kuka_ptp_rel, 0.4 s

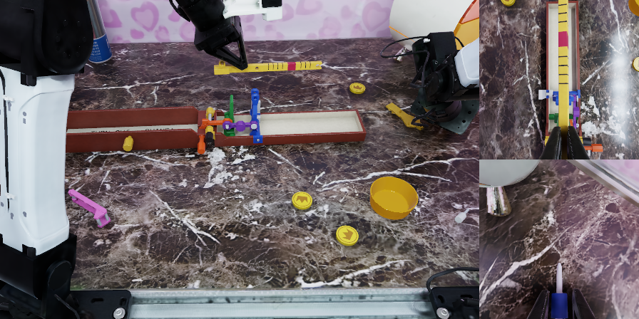R joints 4 109 48 6 34 38, 403 -368 14, 50 -53 -68, -71 -71 2, 20. L joints -25 118 111 -69 27 61, 377 50 168, 1 -49 -87, -100 -3 0, 8. Camera -219 45 540, 70 1 -72, 0 -100 -2

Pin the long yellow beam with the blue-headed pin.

R: PTP_REL {A1 0.02, A2 0.07, A3 0.00, A4 0.15, A5 -0.07, A6 -0.06}
R: GRIP(13.9)
L: GRIP(1.9)
